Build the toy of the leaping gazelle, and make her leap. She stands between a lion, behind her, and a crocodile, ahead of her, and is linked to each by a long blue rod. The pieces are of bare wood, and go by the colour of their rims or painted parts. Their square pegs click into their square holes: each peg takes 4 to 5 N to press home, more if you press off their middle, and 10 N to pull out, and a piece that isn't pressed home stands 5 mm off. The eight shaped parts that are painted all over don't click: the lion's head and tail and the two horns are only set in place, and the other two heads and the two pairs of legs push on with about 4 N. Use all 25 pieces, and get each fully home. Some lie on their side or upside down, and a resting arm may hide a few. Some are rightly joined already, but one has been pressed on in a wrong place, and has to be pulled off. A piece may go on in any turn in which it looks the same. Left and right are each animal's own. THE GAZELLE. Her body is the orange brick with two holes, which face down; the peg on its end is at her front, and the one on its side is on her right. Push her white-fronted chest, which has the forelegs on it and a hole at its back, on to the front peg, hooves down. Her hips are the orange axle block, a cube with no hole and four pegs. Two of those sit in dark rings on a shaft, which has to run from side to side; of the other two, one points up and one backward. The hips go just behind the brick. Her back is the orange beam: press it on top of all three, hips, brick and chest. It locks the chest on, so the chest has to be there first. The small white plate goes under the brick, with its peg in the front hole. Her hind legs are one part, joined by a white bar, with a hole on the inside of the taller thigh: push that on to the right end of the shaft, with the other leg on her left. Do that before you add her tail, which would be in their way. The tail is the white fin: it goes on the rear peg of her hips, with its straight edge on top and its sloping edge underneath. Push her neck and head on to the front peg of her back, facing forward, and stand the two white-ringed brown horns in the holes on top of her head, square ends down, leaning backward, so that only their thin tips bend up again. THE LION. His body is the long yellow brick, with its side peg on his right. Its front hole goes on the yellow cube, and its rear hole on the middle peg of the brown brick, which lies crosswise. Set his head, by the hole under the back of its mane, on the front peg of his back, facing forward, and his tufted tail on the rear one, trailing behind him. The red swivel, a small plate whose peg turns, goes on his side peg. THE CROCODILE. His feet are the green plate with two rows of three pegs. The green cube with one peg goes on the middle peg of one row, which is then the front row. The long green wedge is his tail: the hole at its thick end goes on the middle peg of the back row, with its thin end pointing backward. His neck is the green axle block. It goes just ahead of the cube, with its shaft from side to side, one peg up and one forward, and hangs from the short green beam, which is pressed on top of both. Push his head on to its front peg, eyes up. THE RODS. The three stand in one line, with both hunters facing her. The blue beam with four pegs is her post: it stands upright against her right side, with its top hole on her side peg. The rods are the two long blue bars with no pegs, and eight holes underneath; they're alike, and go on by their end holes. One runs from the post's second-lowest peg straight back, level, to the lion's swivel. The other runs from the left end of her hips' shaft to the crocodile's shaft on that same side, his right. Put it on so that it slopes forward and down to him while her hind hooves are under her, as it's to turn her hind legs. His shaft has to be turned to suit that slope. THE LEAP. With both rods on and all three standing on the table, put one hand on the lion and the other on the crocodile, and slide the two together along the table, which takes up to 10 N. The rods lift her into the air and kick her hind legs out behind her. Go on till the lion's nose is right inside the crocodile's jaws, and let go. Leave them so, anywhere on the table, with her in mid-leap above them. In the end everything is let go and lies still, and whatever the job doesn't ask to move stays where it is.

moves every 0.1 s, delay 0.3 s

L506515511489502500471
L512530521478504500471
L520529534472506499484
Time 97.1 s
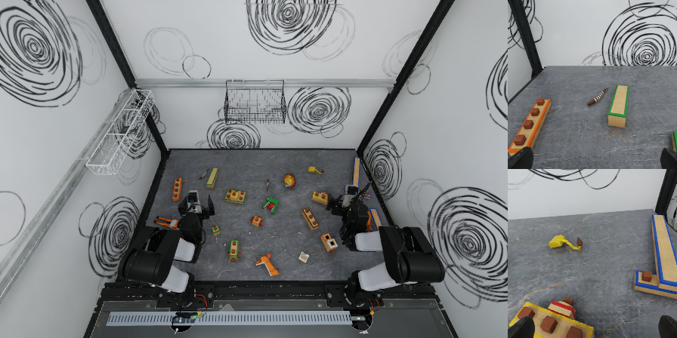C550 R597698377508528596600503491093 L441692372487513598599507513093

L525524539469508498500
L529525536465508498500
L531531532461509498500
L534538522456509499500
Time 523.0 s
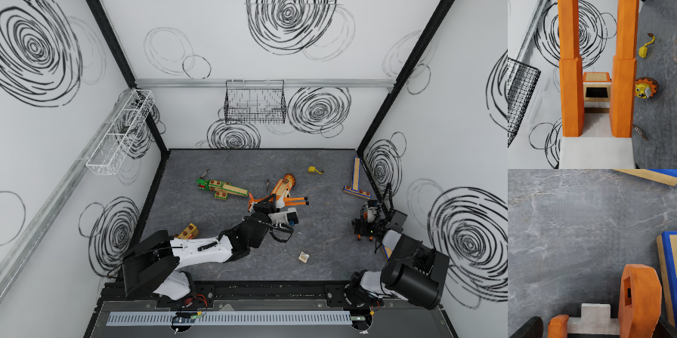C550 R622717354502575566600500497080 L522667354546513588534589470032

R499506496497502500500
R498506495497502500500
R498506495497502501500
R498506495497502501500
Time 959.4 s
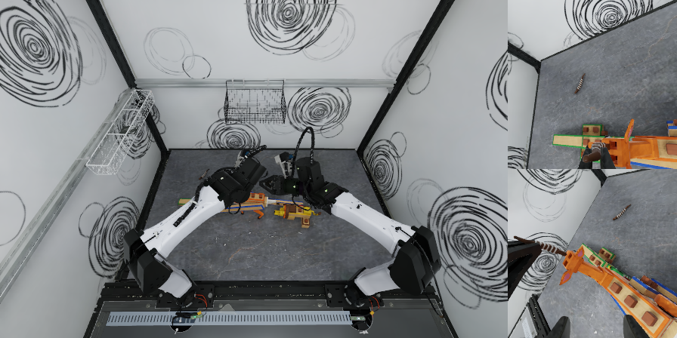C550 R509658364419542541558564550040 L480652369476558578589546493007

L501502500
L501502500501499501494
L501503500
L500504500500499501494
L500504501
L499504501
L499505502
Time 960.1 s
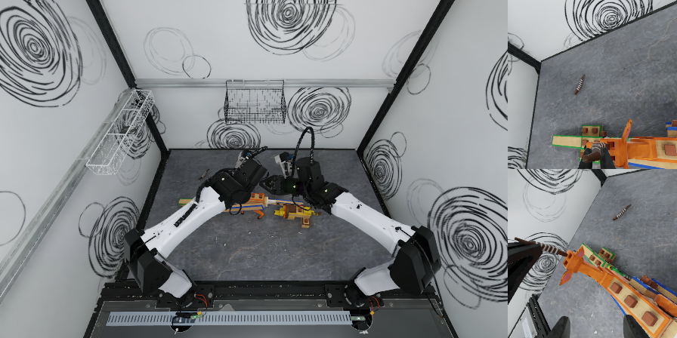C550 R509658364419542541558564550040 L481652369476557578589546494007

L499506502498499501494
L499505502
L499505502
L500507502
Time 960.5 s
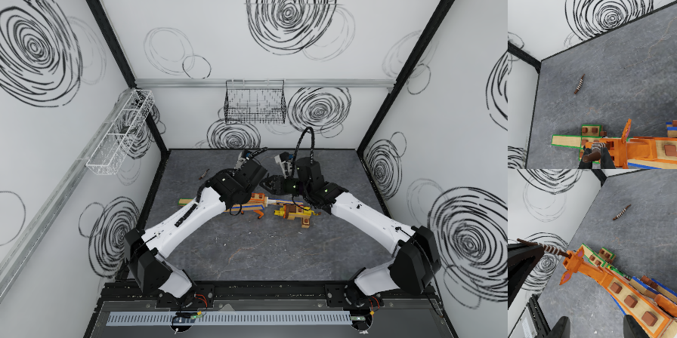C550 R509658364419542541558564550040 L480653369476557578589546494007

L500509502
L500511502499501502494
L499512502
L499511502
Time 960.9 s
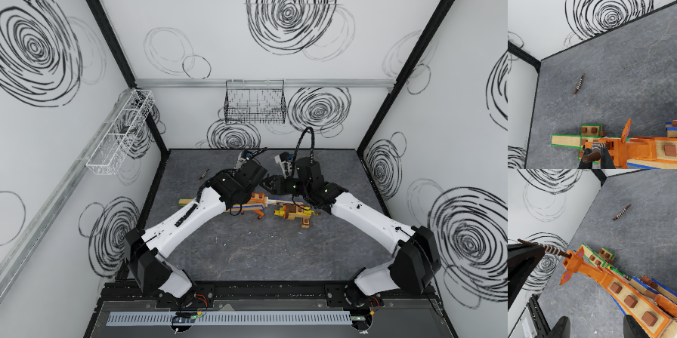C550 R509658364419542541558564550040 L480653369476558578589546494007

L498507501
L499503501
hold
hold
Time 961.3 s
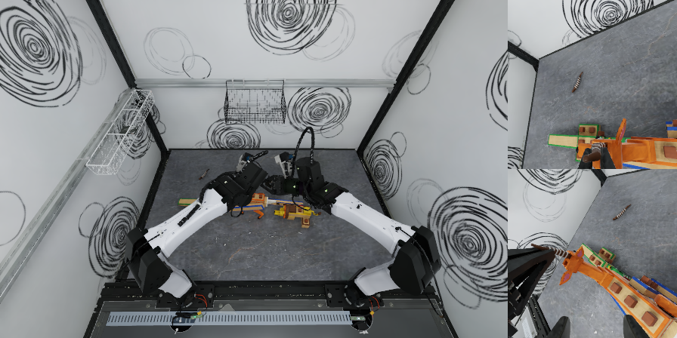C550 R509658364419542541558564550040 L481657369475558578589546494007

hold
hold
L499500500500501501534
L499500499500501500534
L499500499500501500524
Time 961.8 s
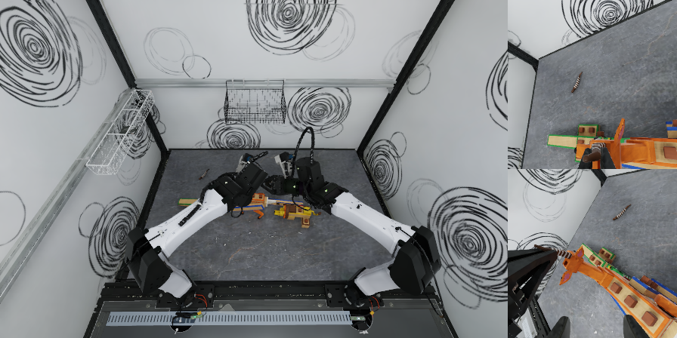C550 R509658364419542541558564550040 L481657369475557578588547494007

hold
hold
hold
L500498492499499501500
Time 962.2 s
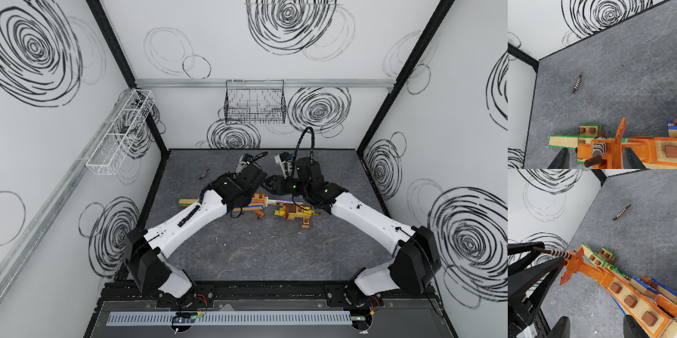C550 R509658364419542541558564550040 L481657369476557578588547493039

L499494483499497502500
L495485479499500507500
L492475478499503511500
L473464484498506520500
L456459488497509528500
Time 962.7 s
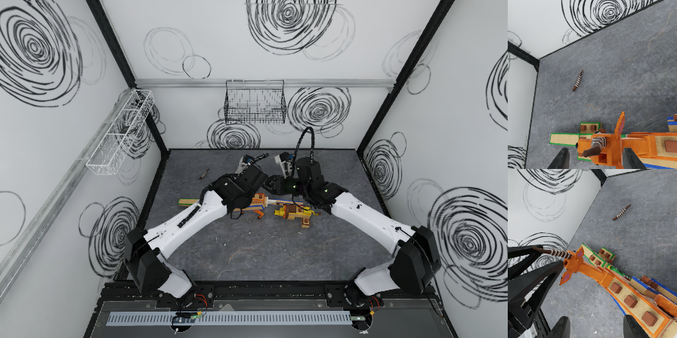C550 R509658364419542541558564550040 L481658366474558578586550491039

L448466491493510528500
L446474493489510525500
L461499507482510510500
L479521519476511496500
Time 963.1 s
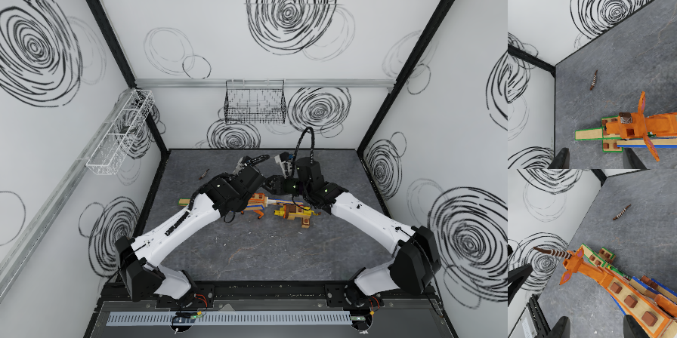C550 R509658364419542541558564550040 L474648362472554580578561486039

L489536535473510482500
L496546544472509473500
L493546549474507473500
L491543550477506474500
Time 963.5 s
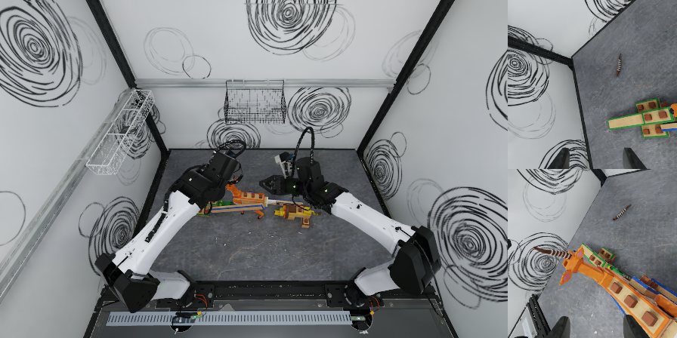C550 R509658364419542541558564550040 L458646366469561573571566476039

L492540551480506479500
L492540551482507483500
L492545549483507486500
L490550545484507486500
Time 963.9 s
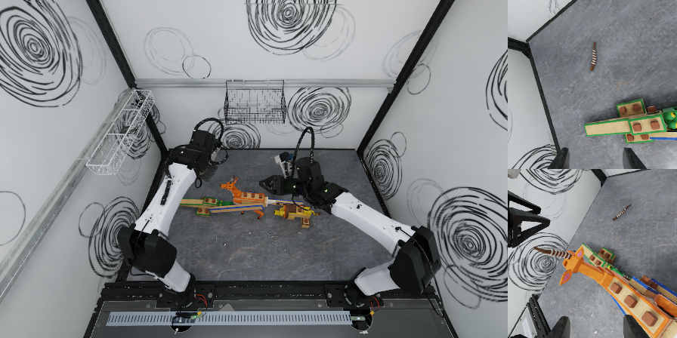C550 R509658364419542541558564550040 L449661386485584552585539463039

L486555539485506486500
L483557535485505486500
L481560530487504485500
L480561527488504485500
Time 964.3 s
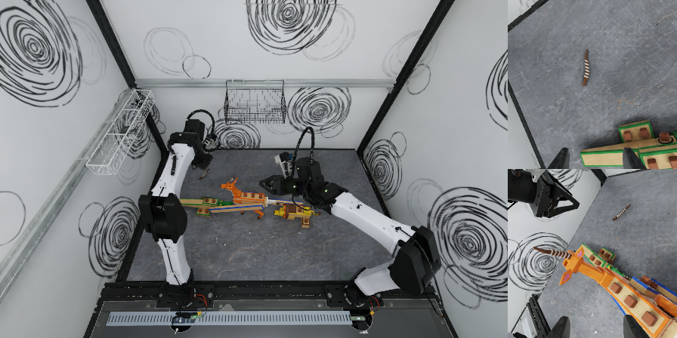C550 R509658364419542541558564550040 L443675403494592540587524456039

L483559520490503487500
L485555519493502488500
L495545510494502491500
L502536505495501493500
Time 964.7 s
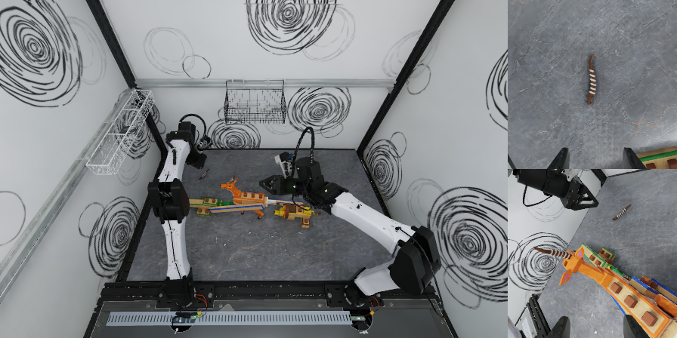C550 R509658364419542541558564550040 L433693415503595530588512455039

L506522502497501494500
L507514502498501495500
L507514500498501495500
L507514499497501495500
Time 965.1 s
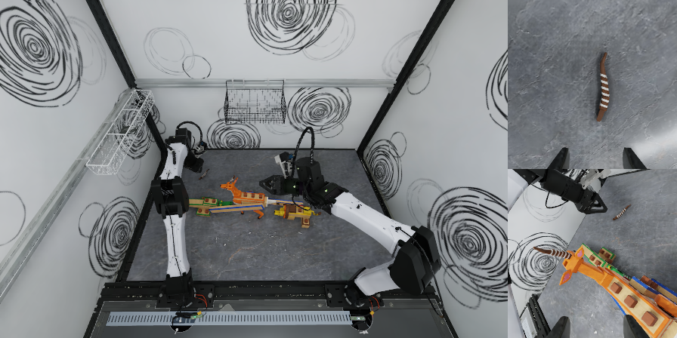C550 R509658364419542541558564550040 L430702417506596526589507454039

L507514498497501495500
L507512498497501495500
L507513498497501495500
L507512498497501495500
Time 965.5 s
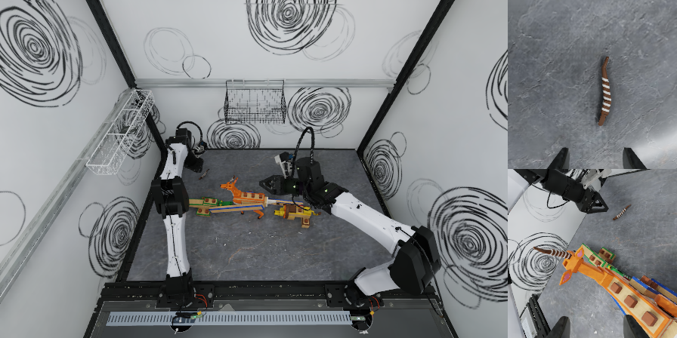C550 R509658364419542541558564550040 L430703418506596527589507454039

L507513497497501495500
L507513497496501495500
L507512497496501495500
L507510497497501495500
L507510497497501495500
L507511497497501495500
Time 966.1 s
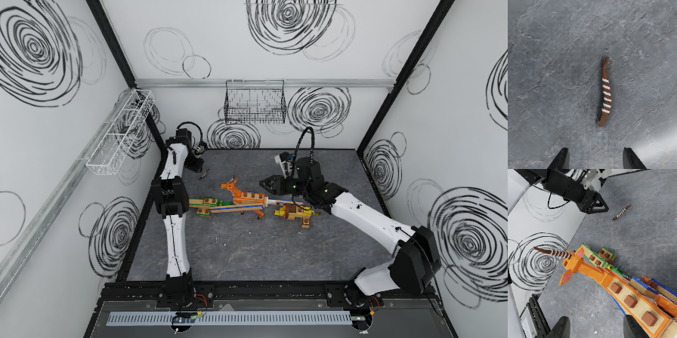C550 R509658364419542541558564550040 L430703418506596527589507454039

L507511497497501495500
L507511497497501495500
L507510497497501495500
L507510497497501495500
L506510497497501495500
L505510497497501496500
L504510497497501496500
L504510497497501497500
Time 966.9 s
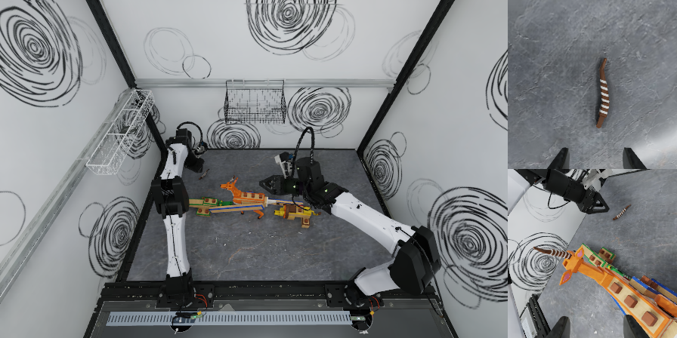C550 R509658364419542541558564550040 L431703418507596527589506454039

L504510497497501497500
L504510497497500497500
L503510497497500497500
L503511499498501496500
L503512501500501496500
L506522503499501495500
L507528503499501494500
L506520505500501495500
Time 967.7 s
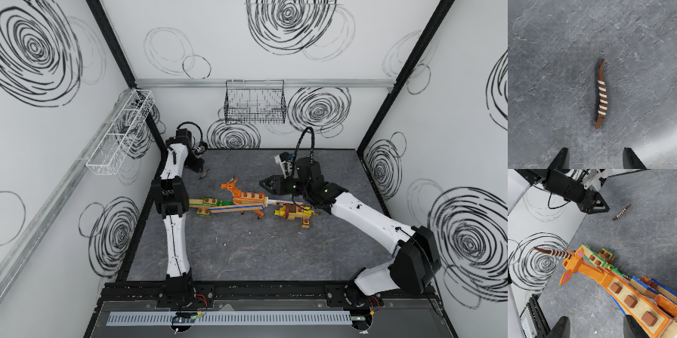C550 R509658364419542541558564550040 L431704418509596527588505454039

L507523505499501495500
L507522506499501496500
L508526505498501496500
L508527503497501497500
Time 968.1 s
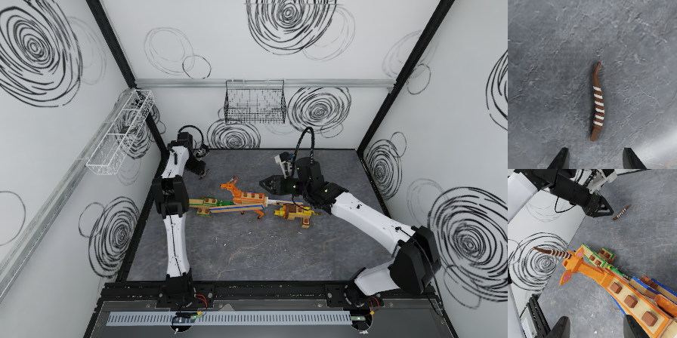C550 R509658364419542541558564550040 L432709419511596527588504453039

L507523501497501497500
L507521500497500497500
L507521500497500497500
L507523500497500497500
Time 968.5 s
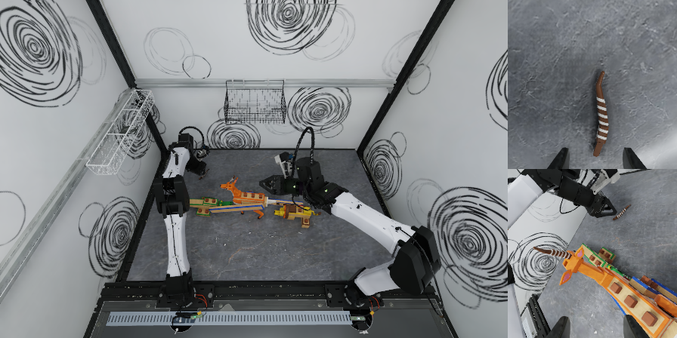C550 R509658364419542541558564550040 L432712421511595528588504453039

L508524500497501497500
L508524499496501497500
L508521499496501497500
L508518498497501497500
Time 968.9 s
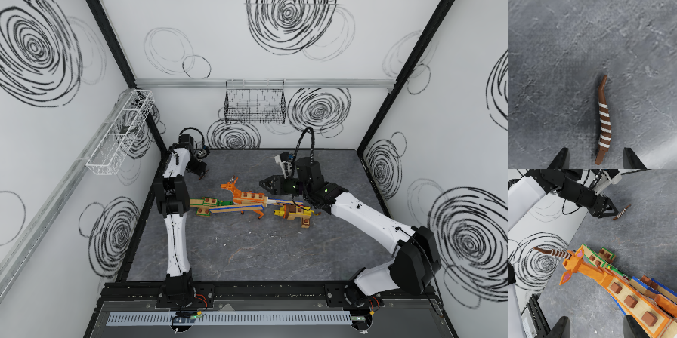C550 R509658364419542541558564550040 L432714421511595529588504453039

L508514499497500497500
L508512499498500497500
L508510499498500497500
L508511498497501497500
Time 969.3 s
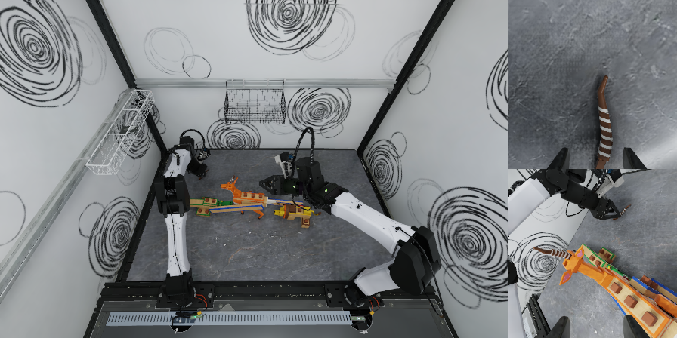C550 R509658364419542541558564550040 L432717421511595528588503453039

L508510498497501497500
L508510498497501497500
L508510498497500497500
L508510498497500497500
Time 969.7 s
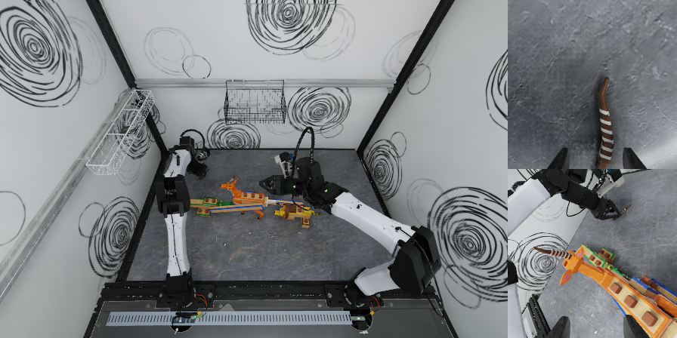C550 R509658364419542541558564550040 L432717422511595528588504453039

L508510498497501497500
L508510498497501497500
L508510498497501497500
L508510498497500497500
L508510498497500497500
L508509498497501497500
L507507498498500497500
L506506498498500497500
L506505498498500498500
L505505498
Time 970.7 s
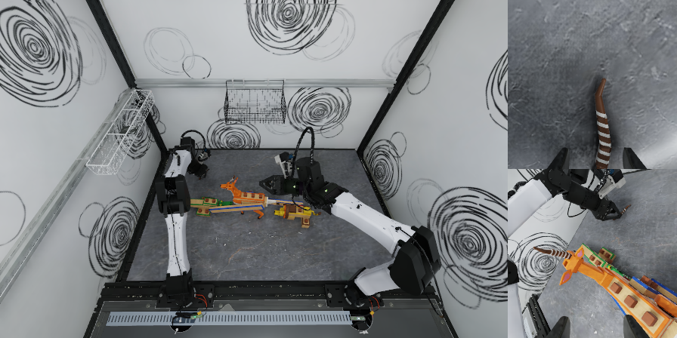C550 R509658364419542541558564550040 L433718421511596527588503453039

L505505498
L505505498
L505505498498500498500
L505505498
L505505498
L504505499
L505504500
L506503500
L505502500
L501502500
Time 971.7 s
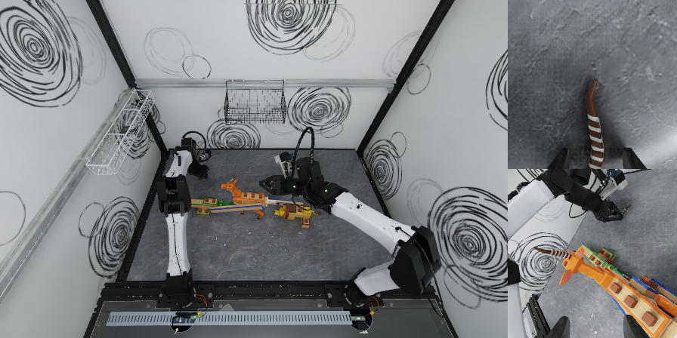C550 R509658364419542541558564550040 L434719421513596525588501452039

L497501500
L494500500
L492499500
L493498500
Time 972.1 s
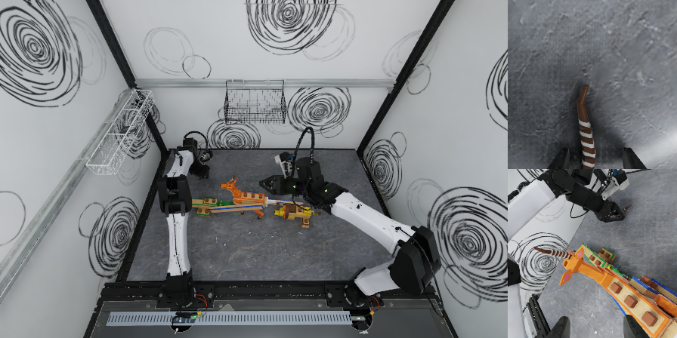C550 R509658364419542541558564550040 L436720421513596525588500452039

L493498500
L493498500501499500461
L493499500501499500461
L493499500501499500482
L493499500501500500491
L493499500501500500491
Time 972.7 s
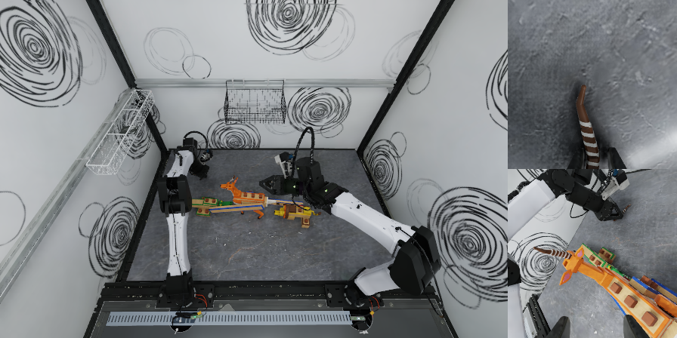C550 R509658364419542541558564550040 L436719421514596525588500452010

L493499500501499500491
L493499500
L492499500
L493499500
L492499500
L492499500
L493499500
L493499500
L493499500
L493499500
L492499500
L493499500
L493499500
L494499500
L494499500
